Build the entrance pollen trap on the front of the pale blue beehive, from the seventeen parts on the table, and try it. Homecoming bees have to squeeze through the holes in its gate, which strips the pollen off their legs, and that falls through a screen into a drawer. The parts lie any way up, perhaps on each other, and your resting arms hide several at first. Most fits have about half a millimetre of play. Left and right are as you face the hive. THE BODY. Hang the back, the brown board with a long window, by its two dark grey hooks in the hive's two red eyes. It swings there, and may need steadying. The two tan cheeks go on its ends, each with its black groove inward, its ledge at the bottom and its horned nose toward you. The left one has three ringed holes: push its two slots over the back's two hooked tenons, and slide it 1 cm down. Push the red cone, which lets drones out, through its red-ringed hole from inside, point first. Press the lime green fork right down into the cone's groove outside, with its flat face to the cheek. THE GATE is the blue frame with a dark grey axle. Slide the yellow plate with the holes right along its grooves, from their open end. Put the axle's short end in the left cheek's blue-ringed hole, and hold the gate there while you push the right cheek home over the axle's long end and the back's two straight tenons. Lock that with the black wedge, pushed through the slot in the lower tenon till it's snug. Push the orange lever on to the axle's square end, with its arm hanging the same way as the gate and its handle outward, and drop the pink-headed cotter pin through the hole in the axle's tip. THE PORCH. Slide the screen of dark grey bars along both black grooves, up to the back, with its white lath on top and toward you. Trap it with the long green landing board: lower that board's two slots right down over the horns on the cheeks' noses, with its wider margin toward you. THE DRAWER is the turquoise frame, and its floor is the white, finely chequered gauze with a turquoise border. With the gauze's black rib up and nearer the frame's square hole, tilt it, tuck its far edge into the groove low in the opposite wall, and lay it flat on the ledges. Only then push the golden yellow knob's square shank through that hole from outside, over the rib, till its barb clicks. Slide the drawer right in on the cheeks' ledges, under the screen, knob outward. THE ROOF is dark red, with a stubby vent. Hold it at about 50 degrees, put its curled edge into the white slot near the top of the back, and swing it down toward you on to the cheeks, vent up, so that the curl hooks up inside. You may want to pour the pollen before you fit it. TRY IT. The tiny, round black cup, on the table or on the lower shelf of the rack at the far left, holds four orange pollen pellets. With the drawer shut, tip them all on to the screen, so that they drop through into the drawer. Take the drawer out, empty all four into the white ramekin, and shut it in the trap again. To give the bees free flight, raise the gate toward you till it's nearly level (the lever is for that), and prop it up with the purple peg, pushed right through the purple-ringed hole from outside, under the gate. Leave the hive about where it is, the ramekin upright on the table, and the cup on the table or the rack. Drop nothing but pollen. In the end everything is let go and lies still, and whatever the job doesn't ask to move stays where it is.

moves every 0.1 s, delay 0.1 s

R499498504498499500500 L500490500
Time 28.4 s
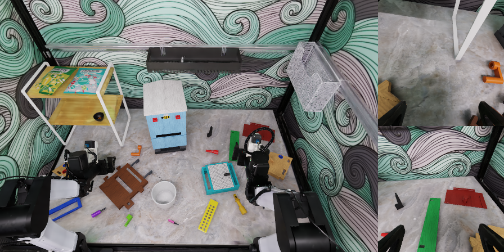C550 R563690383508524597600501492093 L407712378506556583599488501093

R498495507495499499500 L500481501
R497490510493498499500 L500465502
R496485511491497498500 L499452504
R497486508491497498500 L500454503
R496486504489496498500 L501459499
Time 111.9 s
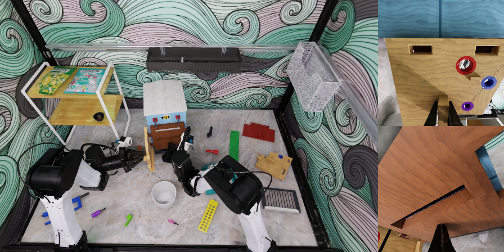C550 R479698389463518591574565517000 L457692371595501530501400500012

R499501504 L504500501
R500501504 L504500501
R500501504 L505500501
R499501504 L506500501
R500501504 L508500502
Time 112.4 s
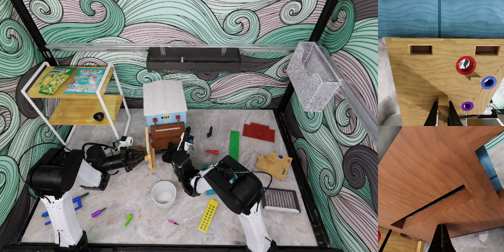C550 R479698389463518591574565517000 L459692371595501530501400500012

R500501504 L508500502
R499501504 L507501502
R499501504 L506501501
R500501504 L504500501
R500501504 L502500501
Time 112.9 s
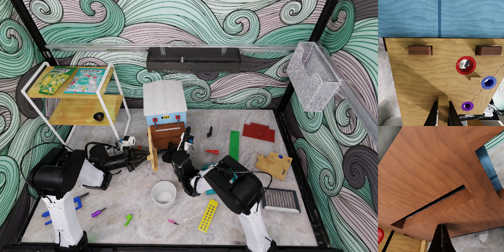C550 R479698389463518591574565517000 L461692372595501530501400500012

R500501504 L502500501
R499501504 L502500501
R500501504 L502500501
R500501504 L502500500
R499501504 L502500500
R500501504 L502500500
R499501504 L502500500
R499501504 L502500500
R500501504 L502500500
R500501504
R500501504
R500501504 L501500500
R500501504 L500500500
R499501504 L500501500
R500501504 L500502500499501499490
R500501504 L500503500
R499501504 L500504500498501499490
R499501504 L500505500
R499501504 L500506500496500500490
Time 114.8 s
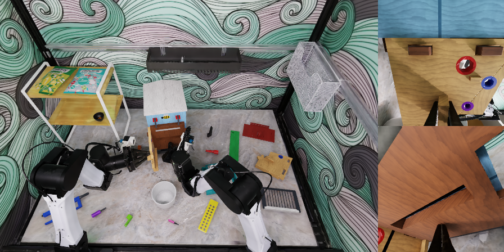C550 R479698389463518591574565517000 L461692372595500530500400499012

R500501504 L500506500496500500490
R499501504 L500507500496500500490
R499501504 L500508500496500500490
R499501504 L500509500495500500490
R500501504 L500510500495500500490
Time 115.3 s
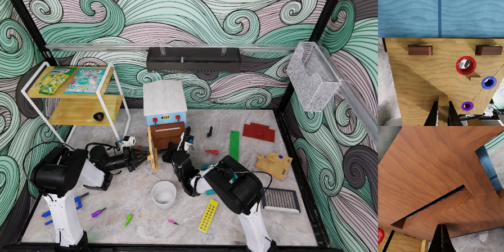C550 R479698389463518591574565517000 L461692372595500530500400499012

R499501504 L500510500495500500490
R499501504 L500510500496500500490
R500501504 L500511500497500501490
R499501504 L500511500
R499501504 L500511500498500501490
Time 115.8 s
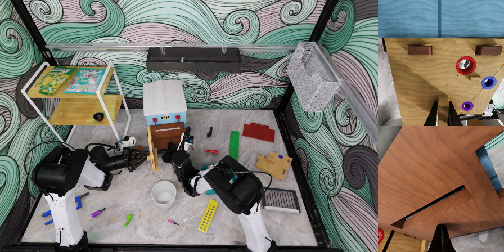C550 R479698389463518591574565517000 L461692372595499530499400499012

R500501504 L500511500499500501490
R499501504 L500511500500500502490
R499501504 L500510500499500502490
R500501504 L500510500498500502490
R499501504 L500510500
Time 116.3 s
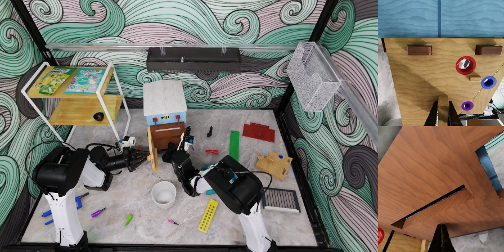C550 R479698389464518591574565517000 L461692372596499530499400498012

R499501504 L500510500
R500501504 L500510500
R499501504 L500510500
R499501504 L500510500
R499501504 L500510500
R500501504 L500510500
R500501504 L500510500
R499501504 L500510500
R499501504 L500510500
R500501504 L500510500
R499501504 L500510500
R499501504 L500510500
R500501504 L500509500
R499501504 L500507500
R499501504 L500505500498501501490
R500501504 L500503500
R499501504 L500502500
R500501504 L500500500499501501490
R499501504
R499501504
R500501504
R499501504
R499501504
R499501504
R499501504
R499501504
R500501504
R499501504
R499501504
R500501504
R499501504
R499501504 L500500500499501501514
R499501504 L500500500499501501513
R499501504 L499500500499501501511
R499501504 L495500500
R499501504 L495499500
R499501504 L496498499
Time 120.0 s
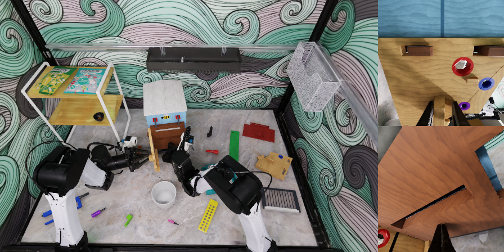C550 R479698389464518591574565517000 L462693372596500528500400499024

R499501504 L497498499
R499501504 L497498499
R500501504 L497499499
R499501504 L498499499
R499501504 L499498499
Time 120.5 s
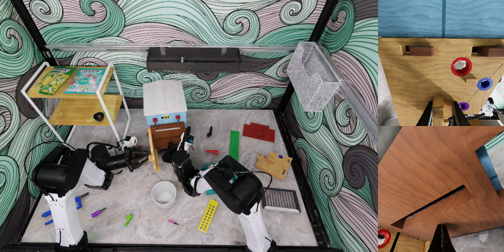C550 R479698389464518591574565517000 L462693372596500528500400500024

R500501504 L500498499
R499501504 L500498499
R499501504 L500498499
R499501504 L500498499
R500501504 L500498500
R500501504 L500498500
R499501504 L500498500
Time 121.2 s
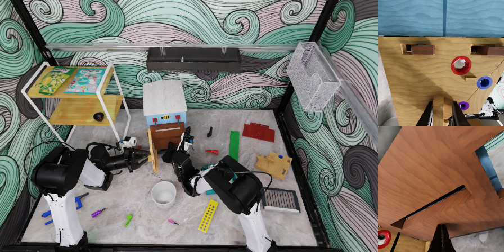C550 R479698389463518591574565517000 L462693371596500529500400500024

R499501504 L500498500
R500501504 L497498499
R499501504 L493498498
R499501504 L486499496
R500501504 L483499495
R500501504 L483499494
R500501504 L486499495
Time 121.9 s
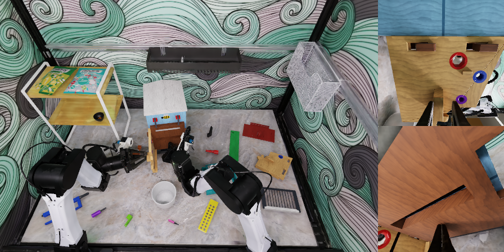C550 R479698389463518591574565517000 L457693370596500529500400499024

R500501504 L491499496
R500501504 L494502496
R500501504 L494505496496501500500
R500501504 L492507496495501500500
R500501504 L491507496495500500500
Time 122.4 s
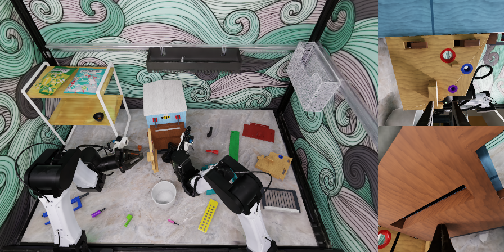C550 R479698389463518591574565517000 L453691369596498529500400495024

R500501504 L491507496495500500500
R500501504 L495506497495501500500
R500501504 L498506498495501500500
R500501504 L500506499495501500500
R500501504 L500507500495500500500
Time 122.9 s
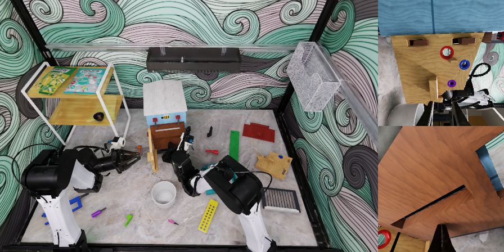C550 R479698389463518591574565517000 L451691368596499529500400495024

R500501504 L500507500495500499500
R500501504 L500508500494500499500
R500501504 L500507500495500500500
R500501504 L500508500495500500500
R500501504 L500508500496500500500
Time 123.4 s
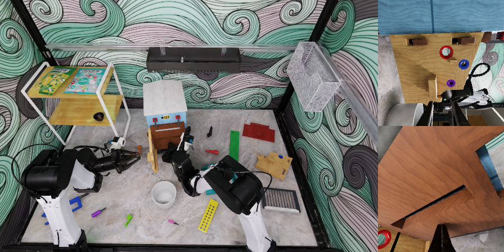C550 R479698389463518591574565517000 L451691368596499528500400497024

R500501504 L500506500
R500501504 L500505500
R500501504 L500504500
R500501504 L500503500
R500501504
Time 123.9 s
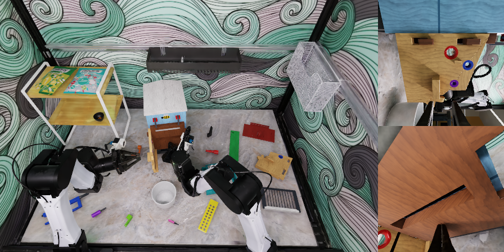C550 R479698389463518591574565517000 L451692368596499528500400499024

R500501504
R500501504
R500501504
R500501504
R501501501
R502501499
R503502492
R504503487
R504503485
R505500484
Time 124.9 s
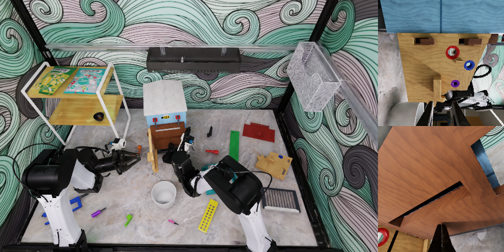C550 R480701388464521591576564516000 L451692368596500528500400499024

R504493485501500501500
R503489484
R503485485503501503500
R503481488503501504500
R503479489504502504500
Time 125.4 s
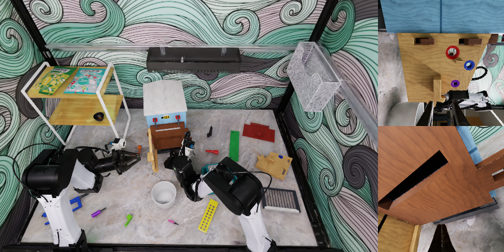C550 R481705384463524590577562515000 L451692368596500528500400499024

R504479488504502505500
R504481489504502504500
R503482491504502504500
R503481495504502505500
R503480495504502505500
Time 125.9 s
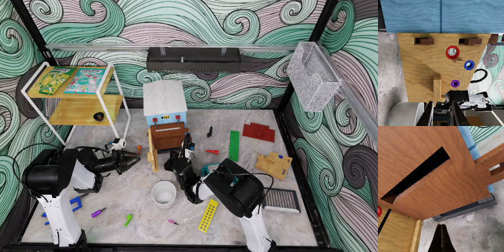C550 R481704382463524590577561515000 L451692368596500528500400499024

R503481495504502505500
R503481495504502505500
R502483496503502504500
R501488498502501503500
R501495499
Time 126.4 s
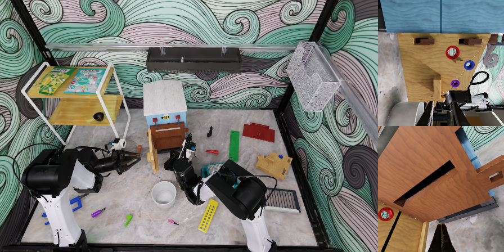C550 R482699381464519591575564516000 L451692368596500528500400499024

R501502499
R501504500
R500503500
R500503500
R500503500
R500503500
R500503500
R500503500
R500503500
R500503500
R503502499500498496540
R506501499500496492540
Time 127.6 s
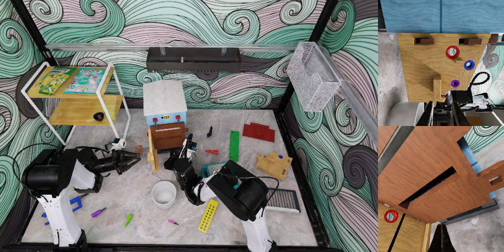C550 R482699381464519591575564516013 L451692368596500528500400499024

R510500497502492486529
R514495496503489481500
R517492495505486478500
R516493492505484476500
R515497489505482475500
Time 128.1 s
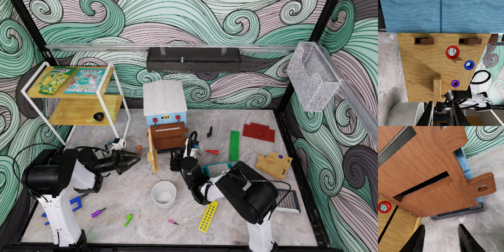C550 R489698380459524588584548526042 L451692368596500528500400499024

R514501486505481474500
R514504484505481474500
R514504482505480475500
R514505480506479476500
R515505478506478476500
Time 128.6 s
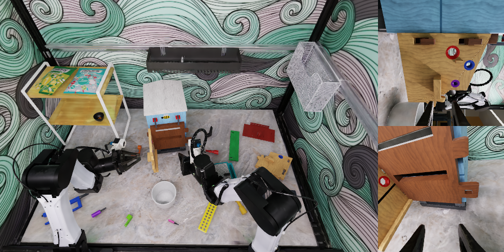C550 R497698375450532580587522545042 L451692368596500528500400499024

R513507483505478477500
R511509487504478477500
R509512505500479477500
R508515518496480476500
R509511530492480478500
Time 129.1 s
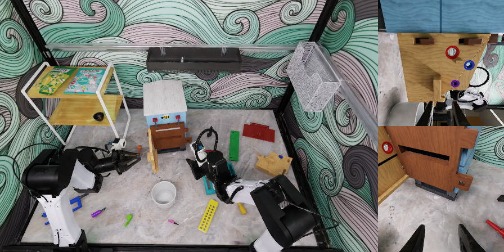C550 R505699375445543571578497562042 L451692368596499528500400499024

R511514532489480479500
R518520523484479480500
R522523515482478482500
R526518509481478487500
R528513504480478490500
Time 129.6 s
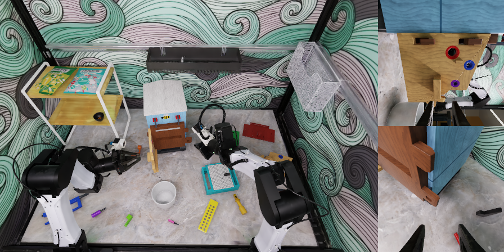C550 R513697392445561558565487575042 L451692368596499528500400499024

R530507498480478495500
R530503493481478499500
R532510486483477502500
R532518482484476505500
R529532477488477507500
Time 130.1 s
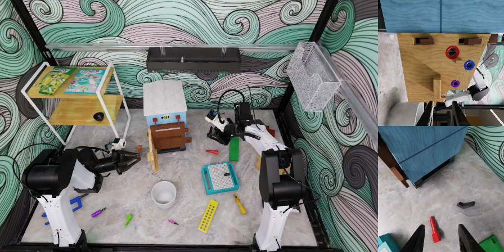C550 R530695399440570539549493587042 L451692368596499528500400499024

R524538476491478509500
R518538475495480511500
R507525481496484510500
R504519484499487510500
R502515486499490510500
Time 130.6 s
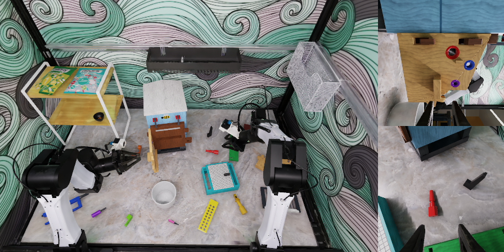C550 R542708395431568525532497595042 L451692368596499528500400499024

R503516487499491510500
R502519486497493510500
R503519486496494509500
R499515486495495509500
R494514487494496508500
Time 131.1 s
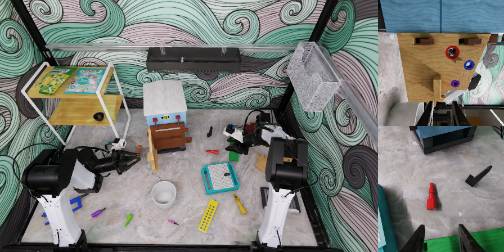C550 R545712395428565524527494596042 L451692368596499528500400499024

R491514487494497508500
R490514488493497508500
R490514488493498508500
R489513489493498508500
R488512489493499508500
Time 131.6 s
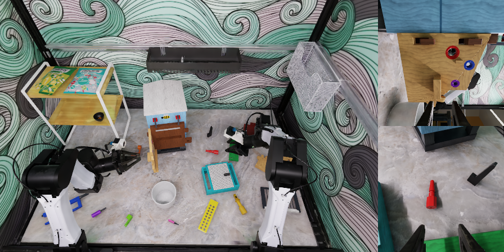C550 R545714395427564524526493596042 L451692368596499528500400499024

R489510489492499508500
R489510488492499507500
R489509488491498507500
R489508487491498507500
R490508487491499507500
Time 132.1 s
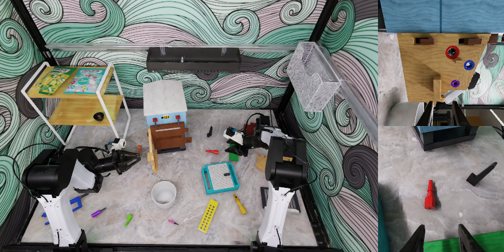C550 R544715395427563525526492596042 L451692368596499528500400499024

R490507487491499507500
R492506488492499507500
R494504490493499505500
R496502493496500503500
R498500497
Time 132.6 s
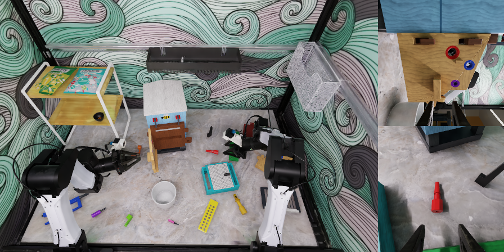C550 R542717393423561520525500597042 L451692368596499528500400499024

hold
R501498501
R501498501
R501498501
R501498501
R501498502
R501497502
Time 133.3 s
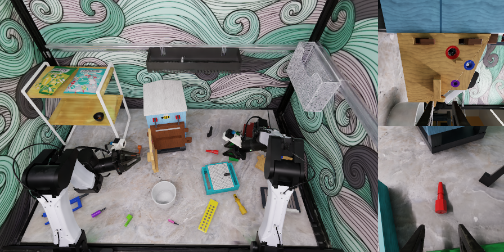C550 R542717392422560519525501597042 L451692368596499528500400499024

R501498502
R501498502
R501498501
R501498501
R501498501
R496502501
R492506502500499500500
